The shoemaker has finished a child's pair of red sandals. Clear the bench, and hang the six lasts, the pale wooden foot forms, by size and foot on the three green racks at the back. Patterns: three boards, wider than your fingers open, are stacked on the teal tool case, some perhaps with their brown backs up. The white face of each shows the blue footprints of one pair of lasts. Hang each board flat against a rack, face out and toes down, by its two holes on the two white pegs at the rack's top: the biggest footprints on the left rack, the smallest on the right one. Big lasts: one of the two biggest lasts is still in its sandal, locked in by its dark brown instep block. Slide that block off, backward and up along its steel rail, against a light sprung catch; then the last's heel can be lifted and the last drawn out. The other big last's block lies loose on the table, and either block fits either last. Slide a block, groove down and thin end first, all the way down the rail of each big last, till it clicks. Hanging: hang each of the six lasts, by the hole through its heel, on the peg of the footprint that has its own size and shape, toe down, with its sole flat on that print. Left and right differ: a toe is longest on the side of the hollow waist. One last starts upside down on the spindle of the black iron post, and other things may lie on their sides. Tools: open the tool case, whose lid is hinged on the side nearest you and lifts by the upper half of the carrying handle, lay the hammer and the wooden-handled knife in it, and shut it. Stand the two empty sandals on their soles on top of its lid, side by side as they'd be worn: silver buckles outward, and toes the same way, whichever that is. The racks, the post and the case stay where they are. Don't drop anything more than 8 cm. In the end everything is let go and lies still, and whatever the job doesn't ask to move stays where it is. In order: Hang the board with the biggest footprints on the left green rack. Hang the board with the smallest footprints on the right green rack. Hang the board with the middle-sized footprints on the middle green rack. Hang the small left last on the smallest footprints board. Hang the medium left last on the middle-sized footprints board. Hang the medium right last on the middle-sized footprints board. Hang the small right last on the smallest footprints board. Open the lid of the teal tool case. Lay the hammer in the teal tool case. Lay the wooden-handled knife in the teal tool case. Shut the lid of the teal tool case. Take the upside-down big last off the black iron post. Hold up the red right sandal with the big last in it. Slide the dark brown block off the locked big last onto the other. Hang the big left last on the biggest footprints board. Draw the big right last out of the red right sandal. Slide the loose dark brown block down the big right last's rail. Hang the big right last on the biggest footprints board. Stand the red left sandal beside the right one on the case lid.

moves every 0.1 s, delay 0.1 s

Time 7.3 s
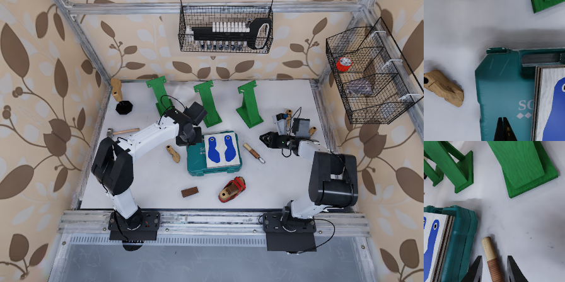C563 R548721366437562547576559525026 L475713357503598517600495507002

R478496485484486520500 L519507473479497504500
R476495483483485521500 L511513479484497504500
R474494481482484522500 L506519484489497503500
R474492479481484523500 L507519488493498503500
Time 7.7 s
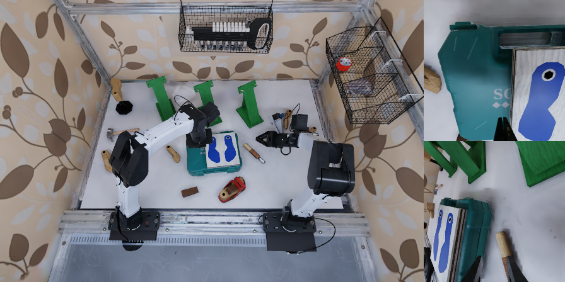C563 R543721364423556530563574524026 L482717353502600504600497508002

R474491478481485524500 L510518492495498503500
R475490478481485524500 L508514494496498503500
R474489477480485525500 L505508497498498502500
R473488477480486525500 L502500499
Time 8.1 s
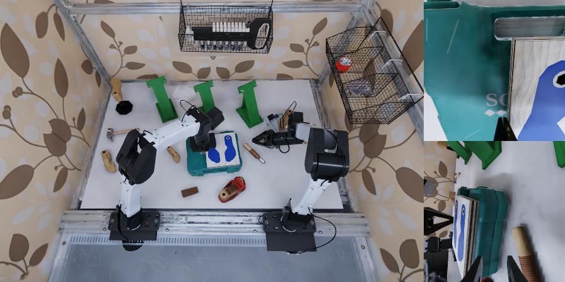C563 R537722362412545511547586519026 L484722351500600500600500509002

R474487477480487524500 L501497500
R481486480484491519500 L501497500
R484485484486493517500 L501497500
R486485486486495516500 L501497500
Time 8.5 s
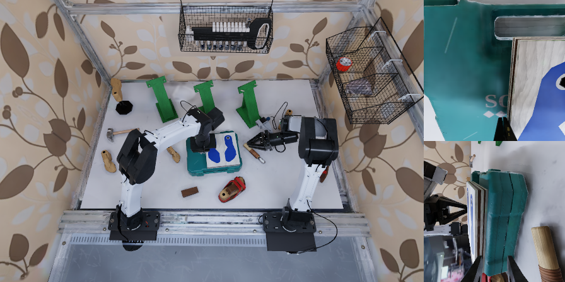C563 R532723358405532495531594512026 L485722351500600500599500510002

R486488489488497513500 L500498499
R487491490490499510500 L499500498
R488491492492500508500 L498501498
R488493494493501507500 L498501498
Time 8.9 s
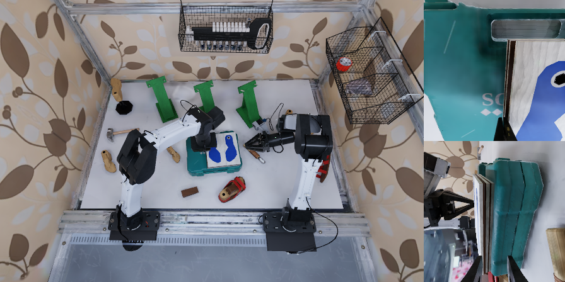C563 R529722357404525489524596510026 L485721351501600501599499511002

R488496494492502506500 L498501498
R490497495492502505500 L498501499
R493496495492502505500 L498501499
R495494498493502505500
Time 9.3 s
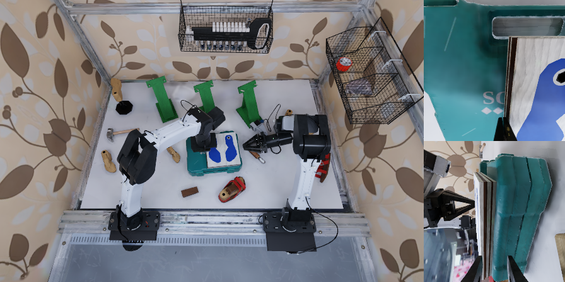C563 R527723356404524488523597509026 L485721351500600500599500511002

R496493497493502505500
R496493497493502504500
R496494497493502504500
R497495496493502504500
